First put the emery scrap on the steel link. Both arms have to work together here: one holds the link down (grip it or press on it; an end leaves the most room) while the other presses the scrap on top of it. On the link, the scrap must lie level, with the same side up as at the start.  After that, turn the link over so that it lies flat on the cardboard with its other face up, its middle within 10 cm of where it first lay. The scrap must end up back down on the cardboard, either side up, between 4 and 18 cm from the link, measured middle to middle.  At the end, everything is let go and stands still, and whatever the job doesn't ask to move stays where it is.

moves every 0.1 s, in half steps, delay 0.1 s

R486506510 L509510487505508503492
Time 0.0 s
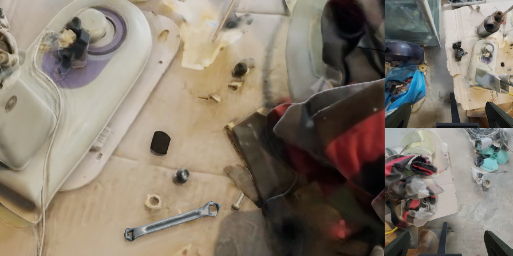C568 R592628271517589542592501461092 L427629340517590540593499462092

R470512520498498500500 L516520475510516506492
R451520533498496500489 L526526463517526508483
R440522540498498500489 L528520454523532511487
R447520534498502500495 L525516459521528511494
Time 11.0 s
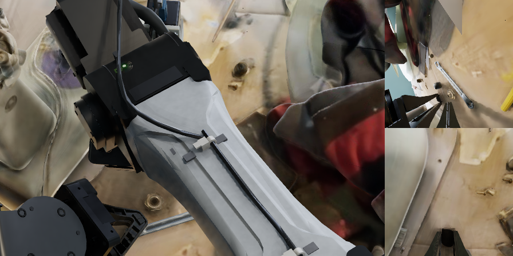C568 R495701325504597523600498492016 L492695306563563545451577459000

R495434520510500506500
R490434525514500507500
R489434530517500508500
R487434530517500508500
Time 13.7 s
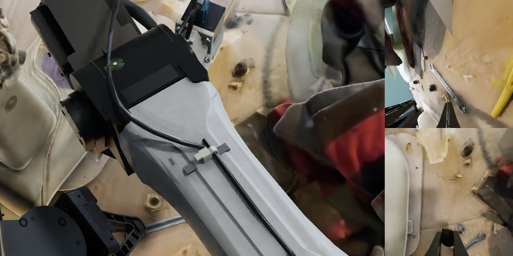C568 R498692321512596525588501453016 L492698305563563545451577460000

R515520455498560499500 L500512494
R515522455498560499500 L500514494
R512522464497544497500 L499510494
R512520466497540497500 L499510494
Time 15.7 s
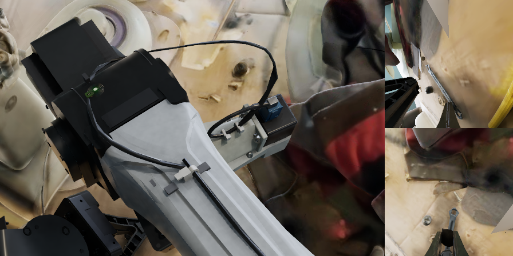C568 R503694309525596511546499411016 L492700306563562547453578460000

R500504498 L497506497
L497506497
L497506497
L497506497
L497506497
L497506497
L497506497
L499506496
R500512494 L497508497
R501522487 L497510497
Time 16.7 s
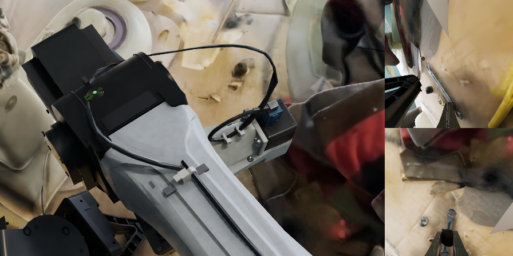C568 R503695309525596511546498411016 L492700306563562547453579460000

R498520492 L497510497
R496510499 L497512497
R496504507 L497512497
R495508505 L497512497
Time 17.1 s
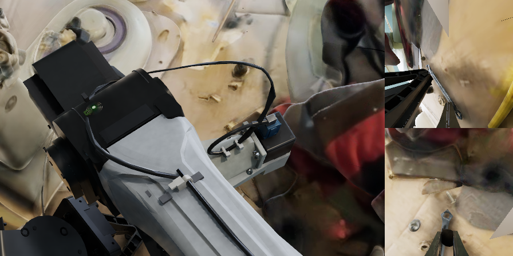C568 R503698307526596510546497411016 L492700306564561547454579460000

R497512505 L497512495
R499514502 L497512495
R500516500 L497512495
R500516500 L497512497
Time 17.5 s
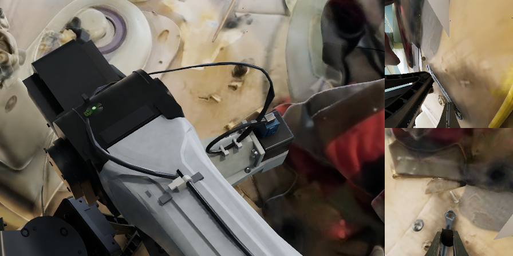C568 R502699308525596511546499411016 L492700306564561547454579460000

R500516500 L497510497
R499516502 L497512495
R500516500 L497510497
R500516500 L497510497
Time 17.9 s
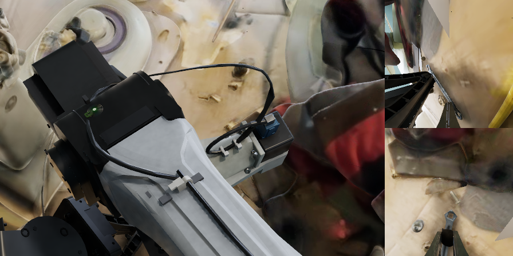C568 R502699308524596512546499411016 L492700306564561547454579460000

R500516500 L497510497
R500516500 L497510497
R500516500498502499514 L497510497
R500516500498502499509 L497510497
R500514500 L497510497
R500514500 L497510495
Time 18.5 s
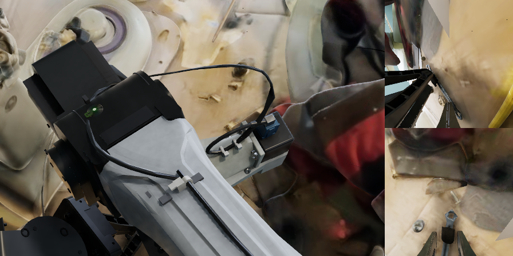C568 R502699308525596512545499411025 L492700306564561547454579460000

R500512500 L497510497
R499504502 L497510497
L497510497
R497494505 L497510495
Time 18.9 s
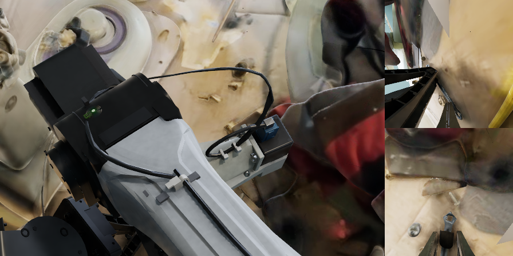C568 R502701308525596511545498411025 L492700306564561547454579460000

R497488505 L497510495
R496482507502500501500 L497510497
R496482507 L497510497
R497478505 L497510497
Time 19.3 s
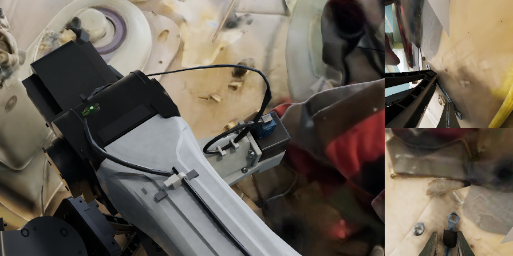C568 R502700309525596512545499411025 L492700306564561547454579460000

R497474505 L497510495
R499478502502500501500 L497512495
R500482502 L497510497
R503484497500500500500 L497510497
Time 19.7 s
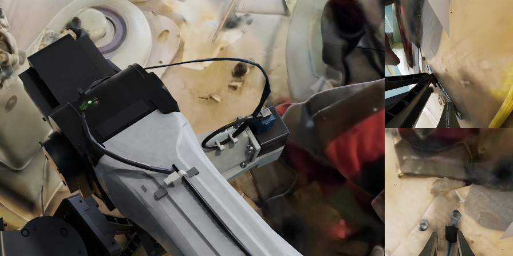C568 R501699309524596512545500411025 L492700306564561547454579460000

R503484495 L497510495
R503484497 L497510497
R503484497 L497510497
R503484497 L497510497
R503484497 L497510497
R503484497 L497510497
R502484500 L497510495
R500484500 L497510497
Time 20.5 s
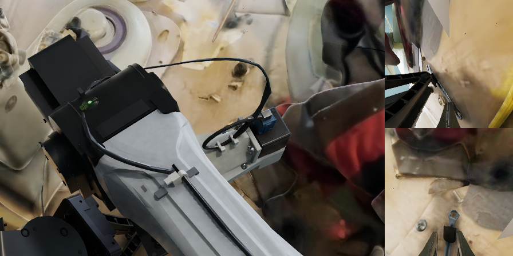C568 R502699309525596511545498411025 L492700306564561547454579460000

R499486502 L497510497
R499486502 L497510497
R499486502 L497510495
R499486502 L497510495
R499488502 L497510497
R499492502 L497510497
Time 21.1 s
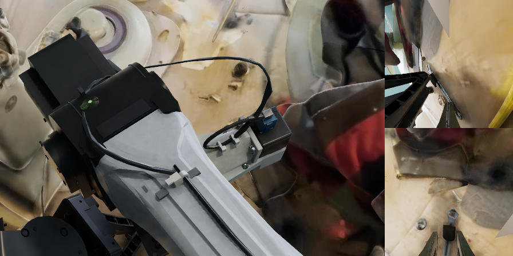C568 R502698309525596511545499411025 L492700306564561547454579460000

L497510497
L497510495
L497510495
R500500502500500500495 L497510497
R500500502500500500495 L497508497
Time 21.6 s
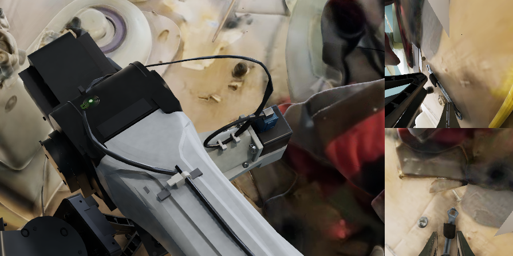C568 R502697309525596512545499411023 L492700306564561547454579460000

R499500502500500500494 L497510497
R499500502500500500494 L497510497
R500502500500500500494 L497510497
R502504500500500498494 L497510497
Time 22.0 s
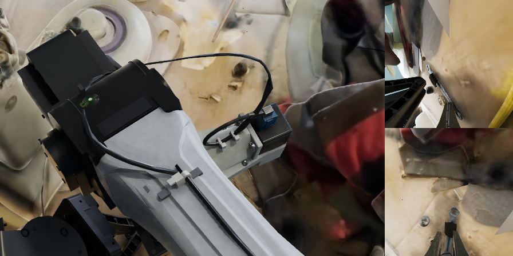C568 R501696309524596512545500411014 L492700306564561547454579460000

R501504498500500498495 L497510497
R501504498500500498495 L497510497
R502504500500500498495 L497510497
R501504498500500498495 L497510497
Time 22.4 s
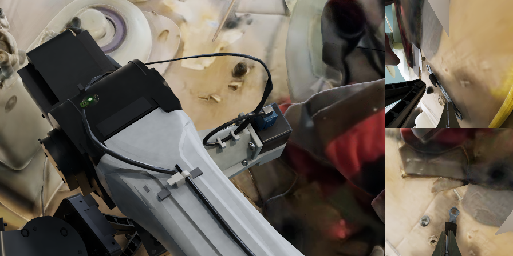C568 R501696309524596512545500411003 L492700306564561547454579460000

R501504498 L497510495
R502504500 L497510497
R502504500 L497510497
R505496497500500500507 L497510497
R511490493 L497510497
R512496491 L497510495
R512500489 L497510495
R509504494 L497510497
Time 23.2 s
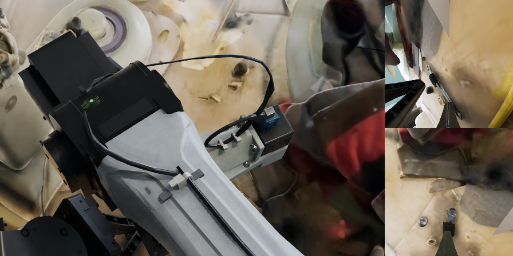C568 R502696308525596512545499411000 L492700306564561547454579460000

R507506496 L499508496
R506508499 L497510497
R506510499 L497510497
R506510499 L497510497
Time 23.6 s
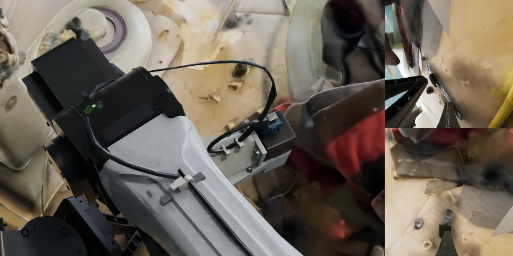C568 R503697307525596511545498411000 L492700306564561547454579460000

R506508499 L497510495
R506510499 L497510495
R504510499 L497510497
R504510499 L497510497
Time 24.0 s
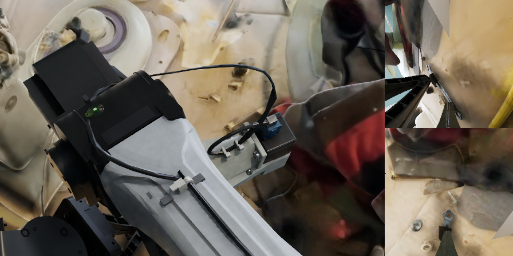C568 R503698307525596511545499411000 L492700306564561547454579460000

R504512499 L497510497
R504510499 L497510495
R505510497 L497510495
R505510497 L497510497
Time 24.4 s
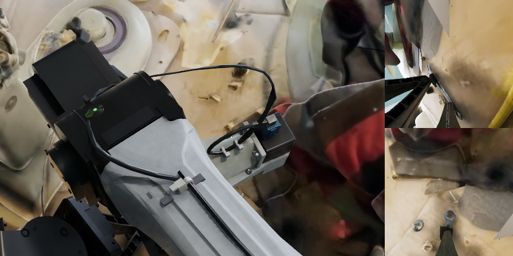C568 R502698308525596512545499411000 L492700306564561547454579460000

R505510497 L497508497
R505510497 L497510497
R505508497 L497510497
R505506497 L497510497
R505506497 L497510497
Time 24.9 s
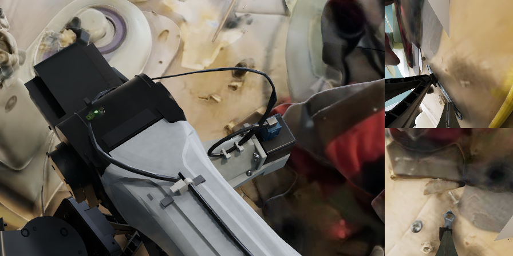C568 R503699308525596512545500411000 L492700306564561547454579460000

R506506499 L497510495
R503506497 L497510497
R503506497 L497510497
R503506497 L497510497
R501506498 L497510497
R501506498 L497510495
R501506498 L497510497
R501506498 L497510497
R501504498 L497510497
R501504498 L497510495
R500504498 L497510495
R500504498 L497510497
R500504500 L497508497
R502504500 L497510497
R500504500 L497510497
R500506498 L497510497
R500508498 L497510495
R501510498 L497510497
R501510496 L497510497
R501510496 L497508497
R503510495 L497510497
R503510495 L497510497
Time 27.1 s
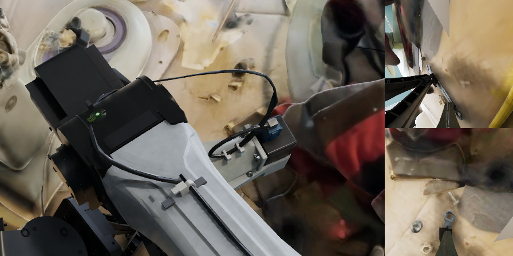C568 R503699308524596513545500411000 L492700306564561547454579460000

R503510495 L497510497
R503510495 L497510497
R503510495 L497510495
R503510495 L497510497
R501510496 L497510497
R501510496 L497508497
R503510495 L497510497
R503510497 L497510497
R503510497 L497510497
R501510496 L497510497
R501502498 L497510495
R502494500 L497510495
R500490502 L497510497
R499486502 L497508497
R495484503 L497510497
R491484506 L497510497
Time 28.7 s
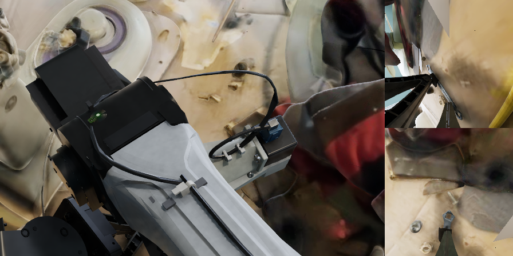C568 R503699307525596512545500411000 L492700306564561547454579460000

R490484511502500501525 L497510497
R485482516505500503525 L497510497
R483482523507500504513 L497510495
R480482528510500508500 L497510495
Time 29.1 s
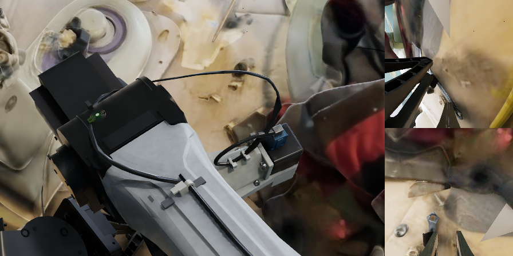C568 R505699304528596507545493411024 L492700306564561547454579460000

R482482527510500508500 L497508497
R482484525510500506500 L497510497
R487492516507500504500 L497508497
R496504507 L497510495
